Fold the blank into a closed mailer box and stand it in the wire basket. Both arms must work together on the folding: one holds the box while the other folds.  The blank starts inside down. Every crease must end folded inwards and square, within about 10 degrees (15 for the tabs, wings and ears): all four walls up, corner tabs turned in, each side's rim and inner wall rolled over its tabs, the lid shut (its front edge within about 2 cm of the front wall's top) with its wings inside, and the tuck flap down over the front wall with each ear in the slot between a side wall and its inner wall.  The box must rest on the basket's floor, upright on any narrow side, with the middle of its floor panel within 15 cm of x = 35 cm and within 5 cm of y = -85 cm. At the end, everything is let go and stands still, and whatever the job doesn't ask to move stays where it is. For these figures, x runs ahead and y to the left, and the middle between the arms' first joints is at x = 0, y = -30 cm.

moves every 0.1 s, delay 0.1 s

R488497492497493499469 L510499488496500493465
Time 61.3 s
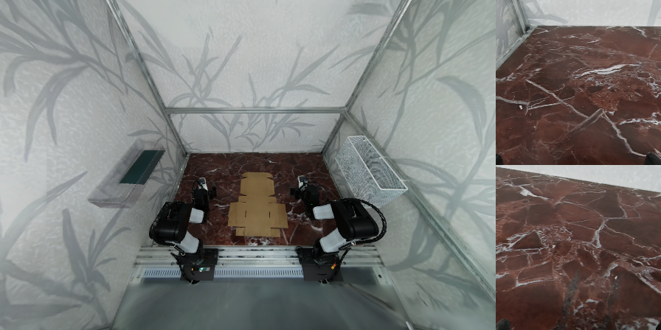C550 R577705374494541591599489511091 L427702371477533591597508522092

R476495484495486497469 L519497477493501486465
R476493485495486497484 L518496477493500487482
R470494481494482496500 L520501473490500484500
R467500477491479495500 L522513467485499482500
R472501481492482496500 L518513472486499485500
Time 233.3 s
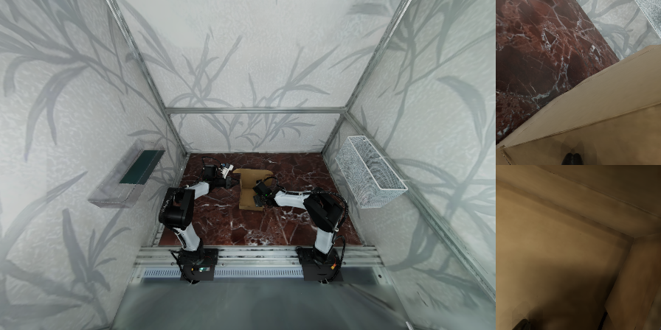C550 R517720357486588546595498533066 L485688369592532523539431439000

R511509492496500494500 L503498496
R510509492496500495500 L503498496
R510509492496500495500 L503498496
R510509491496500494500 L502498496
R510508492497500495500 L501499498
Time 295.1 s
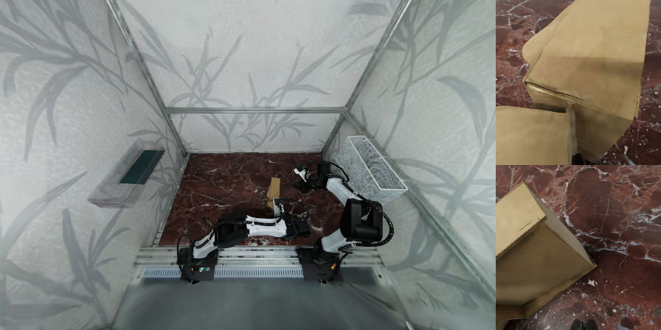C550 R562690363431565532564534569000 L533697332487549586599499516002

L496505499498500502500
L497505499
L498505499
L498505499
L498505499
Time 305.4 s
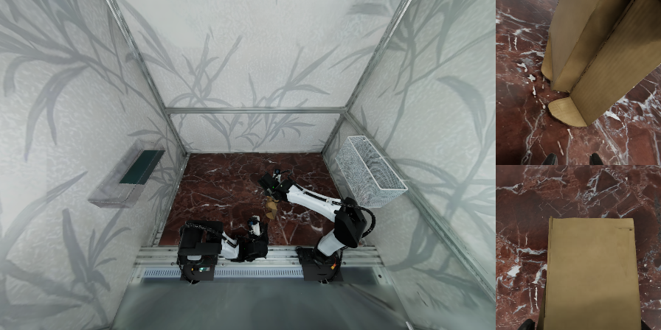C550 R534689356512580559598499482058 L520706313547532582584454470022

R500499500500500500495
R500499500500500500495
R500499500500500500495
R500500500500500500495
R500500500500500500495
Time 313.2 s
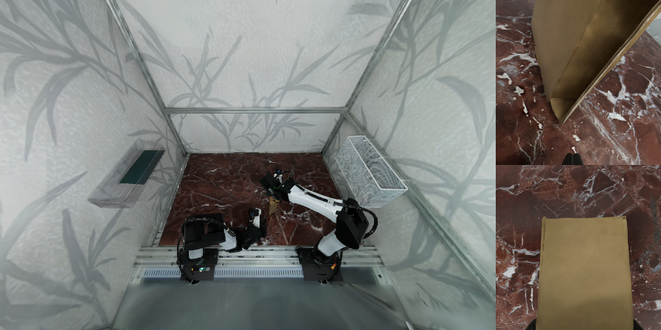C550 R536689356512580559598499482051 L522709320560536572579457456000

L498488497501499495500
L500487499501499495500
L502486501501499494500
L503487501501499495500
L503488501501500495500
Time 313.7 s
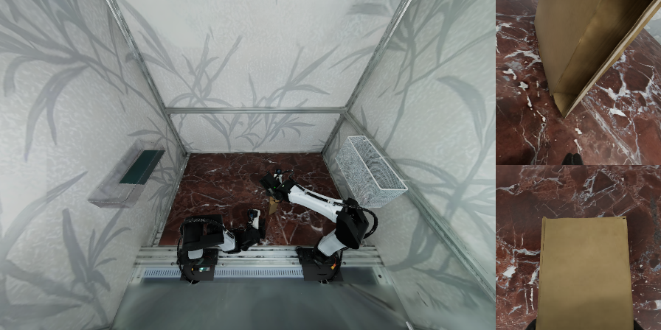C550 R536689356512580559598499482051 L521709319559536572579457457000

L503489500501500495500
L502490500501500496500
L501493500
L501496500
hold
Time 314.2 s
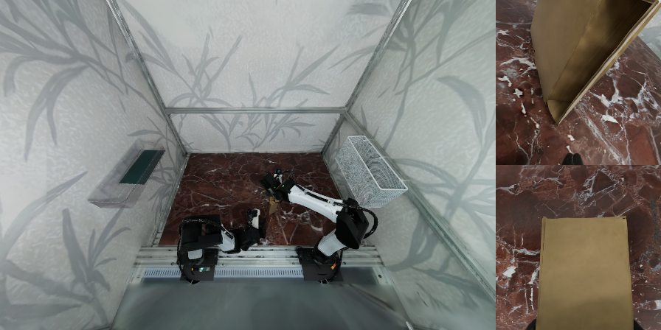C550 R536689356512580559598499482051 L521706319560532573577454456000

hold
hold
L509501504500493500500
L518501509500486500500
L526501513500480501500
L525506516499476503500
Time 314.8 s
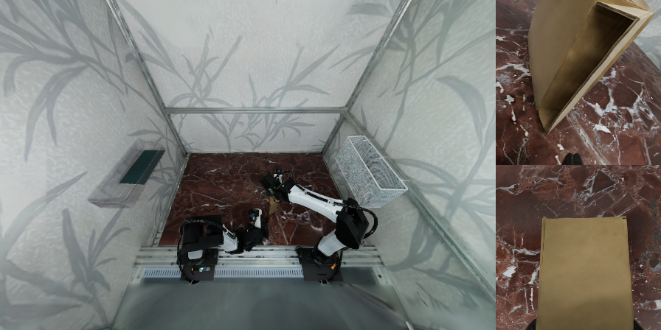C550 R536689356512580559598499482051 L528703320555529578579451463000

L518511517499474505500
L514515517498473507500
L502517519499480508500
L490517521499487508500
L480518521500495509500
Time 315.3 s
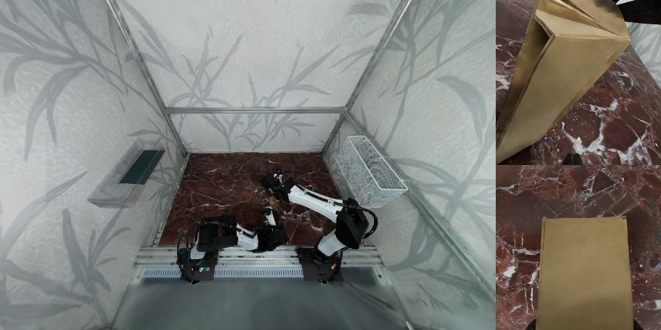C550 R536689356512580559598499482051 L537702326536530589584448484000

L481516522500499508500
L485515516500501507500
L494509513499505505500
L499505510499507503500
L498505511499507503500
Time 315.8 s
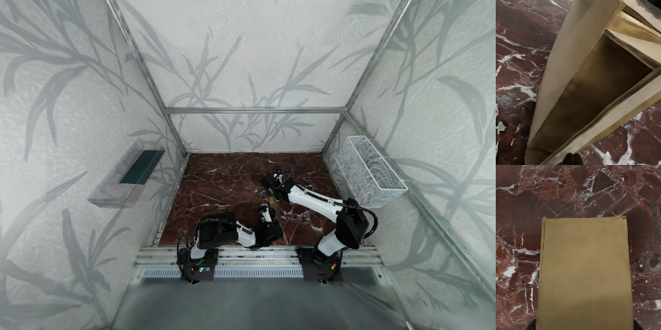C550 R536689356512580559598499482051 L532705331534531589586452484000

L499503511500507503500
L501500511500507502500
L502499511500507501500
L502498511500507501500
L502498508500506501500
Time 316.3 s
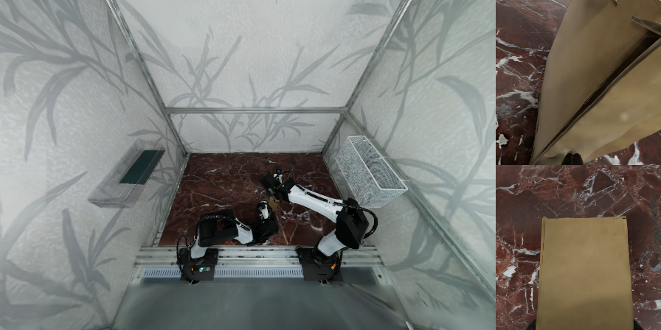C550 R536689356512580559598499482051 L531706335538532587586453479000

L502498505500504501500
L502498503500503501500
L501498503
L500499504
L500499504
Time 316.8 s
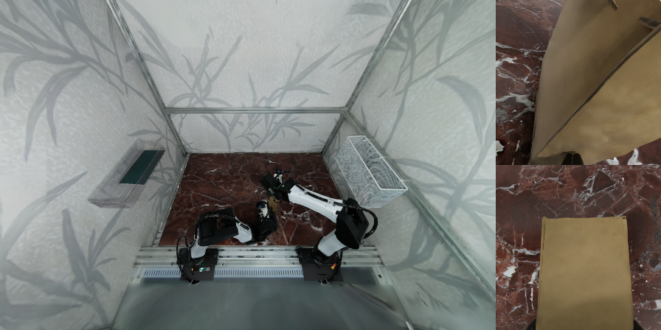C550 R536689356512580559598499482051 L532706335541532585585453477000

L500499503
L500499502
L500499502
L500499502
hold
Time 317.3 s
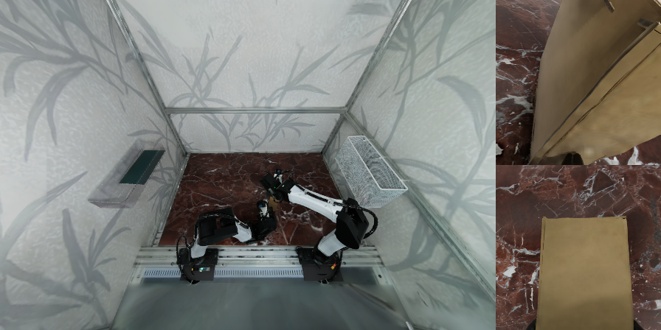C550 R536689356512580559598499482051 L532706336542533585585454476000

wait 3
L496499489
L493499477
L487500469500504500500
L484503467500509501500
L483505473500510501500
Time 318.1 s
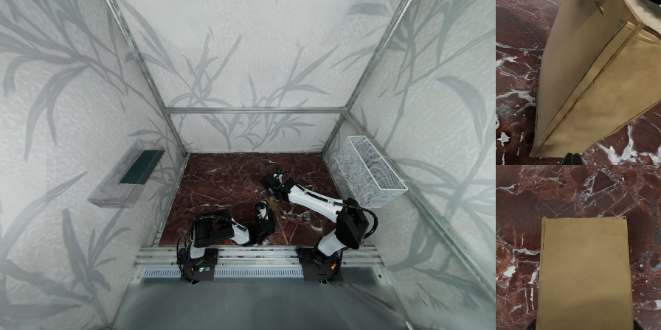C550 R536689356512580559598499482051 L528705330544533584585455473000

L492503482500508499500
L499500483500510498500
L501500482500511498500
L498501481500511499500
L499500482500510499500
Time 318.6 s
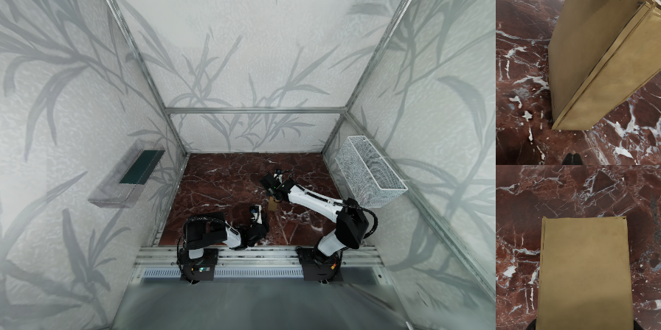C550 R536689356512580559598499482051 L522706326550533580583455467000

L501500483500510499500
L501501483500510499500
L500502484500509500500
L500502485500509500500
L503501487500507500500
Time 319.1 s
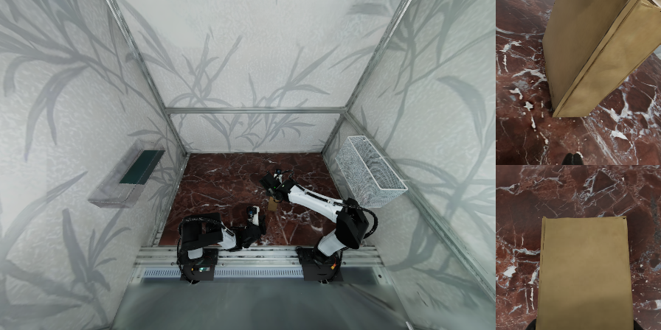C550 R536689356512580559598499482051 L520705323556532576580454460000

L504501489499506500500
L504502491499504500500
L504503491499504500500
L503505491499503501500
L503505491499503501500
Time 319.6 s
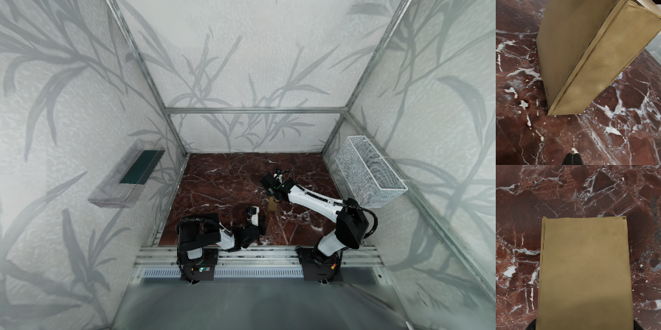C550 R536689356512580559598499482051 L521704322559532574578454458000

L502505493
L500505496
L499504498
L500503499
L500502499
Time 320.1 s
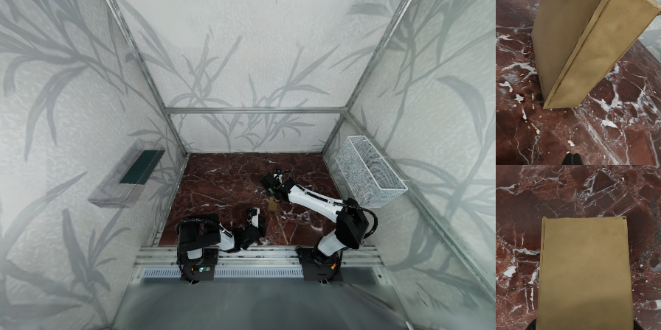C550 R536689356512580559598499482051 L521705320560533573577454457000

L500502500
L500502500
L500502500
L500502500
hold
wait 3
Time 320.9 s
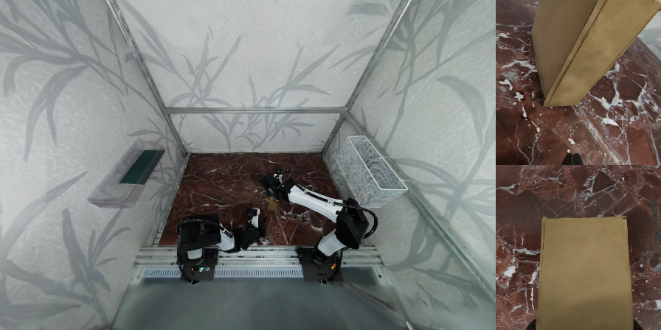C550 R536689356512580559598499482051 L521706320560533573578454457000

hold
R505478500 L481489504503499507500
R509457500 L462478508505498514500
R517438502503499500500 L446467512507497520500
R525428504506498500500 L440465516509496524500
R535430502508496499500 L435477515508496531500
R540434502509494497500 L431489513507496536500
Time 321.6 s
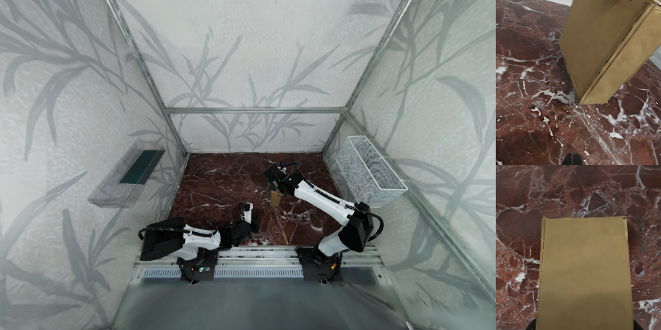C550 R541670358510578562598502482051 L507689324555532577583465456000

R537444502509493496500 L437497511506496535500
R531449503509493496500 L446498509505497532500
R525453504508493497500 L456497508504498528500
R523454504508493498500 L470495506503499520500
R524453504509493498500 L483494504502499512500
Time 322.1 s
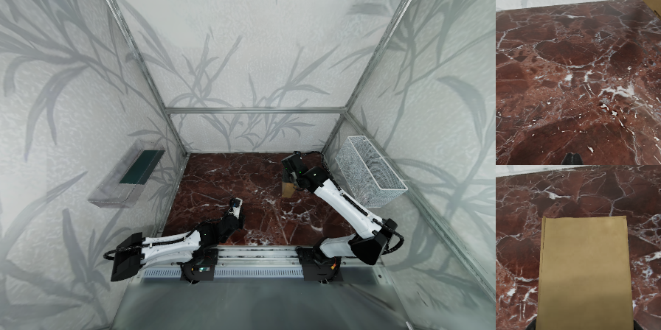C550 R554653360509572569599500487051 L488686327540542582591495458000

R524452503510493499500 L492496502501500508500
R524450503510493499500 L495494502501500504500
R523449504511493499500 L497491503
R522450504511493499500 L498489504
R523452502510493499500 L499489503
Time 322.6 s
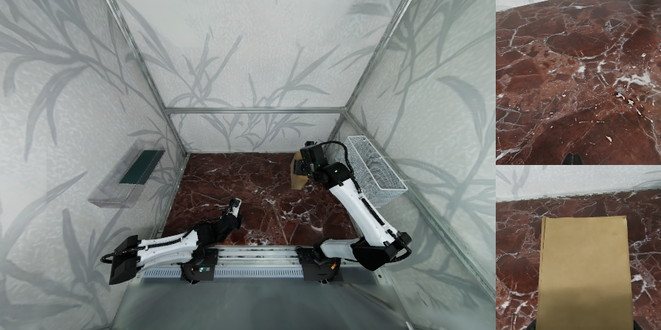C550 R564638362506566575600500492051 L486687327537545581591502458000

R525453501510494499500 L500492502
R525453500511494499500 L500497501
R525454498511495499500
R525454497511495499500
R525453497511495500500
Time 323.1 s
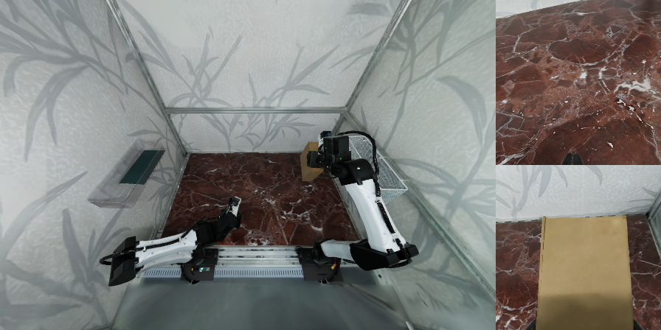C550 R576623363505559581600500494051 L486685328537543582591502458000

R525454498511496500500
R524457500511495499500
R520463502509495499500
R512474503506495499500
R508477503506495499500
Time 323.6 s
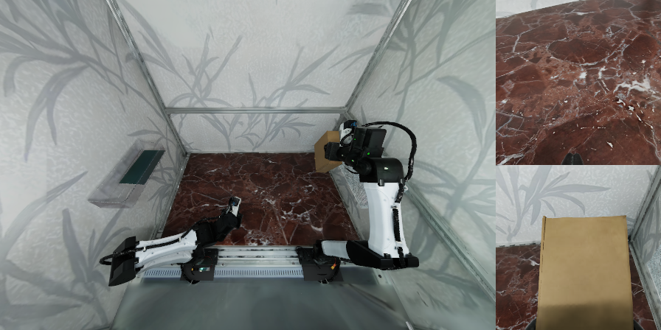C550 R589608362505550587600501493051 L486685328538543582591501458000

R507479503506495499500
R509477502506496499500
R508477502506497499500
R505480502506496499500
R504484502505497499500
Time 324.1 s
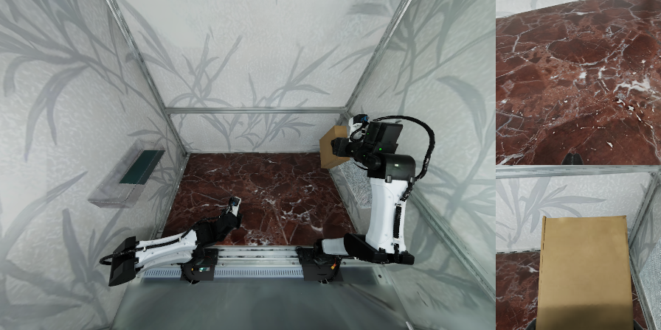C550 R593603362504547588600501495051 L486685328538543582591501458000

R504485502505497499500
R504484503505497499500
R505483502506498499500
R504484502506498499500
R501486502505498499500
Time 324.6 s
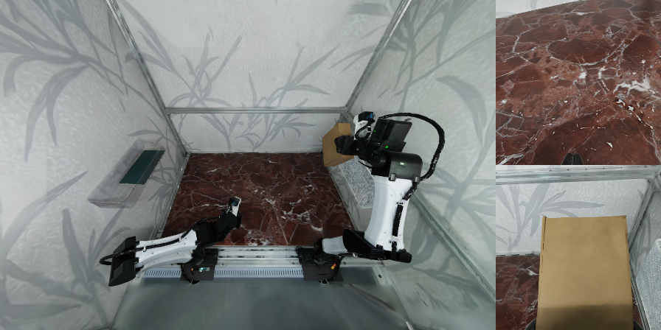C550 R595601362504546589600501495051 L486685328538543582591501458000

R500488502505498499500
R499489502504498499500
R500490502504498499500
R500490502504499498500
R500490502505499498500
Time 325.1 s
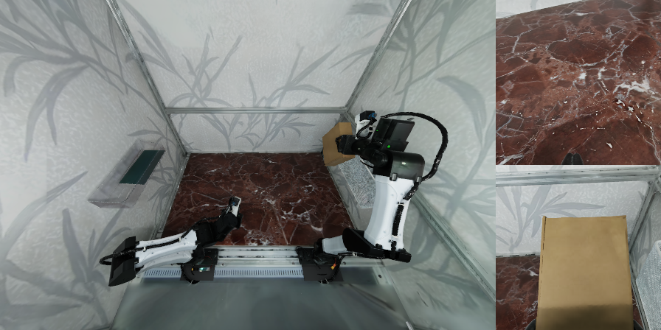C550 R595601362503546589600501496051 L486685328538543582591501458000

R500491502504499499500
R500491502504499499500
R500492502504500499500
R500494501503500499500
R500496501
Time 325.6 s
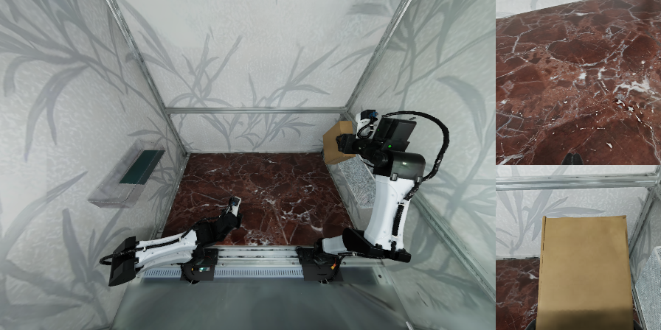C550 R595599363502543590600500497051 L486685328538543582591501458000

hold
hold
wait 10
R519486496508500500500
R538471493516500500500
R552456492523499500500
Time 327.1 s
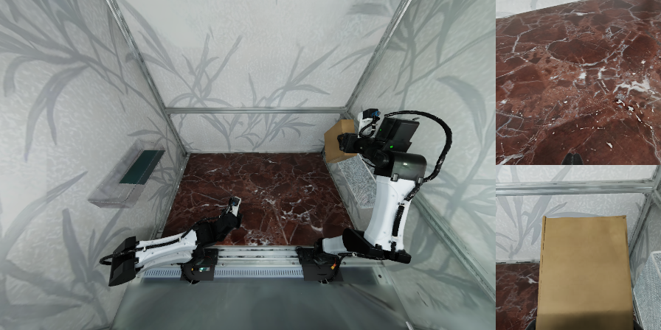C550 R605595361508536593600501491051 L486685328538543582591501458000

R548446494527495498500
R537459499521491498500
R531475502513489498500
R531490505507489499500
R524497508503491500500
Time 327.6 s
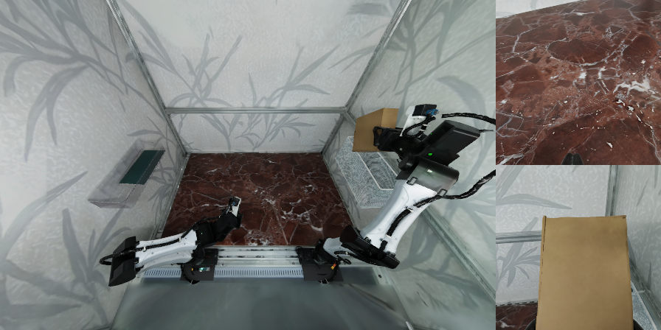C550 R624583357509516598600501490051 L486685328538543582591501458000

R525499505502492500500
R527496501502493499500
R534495498502494499500
R534503500500495499500
R529511502498494501500
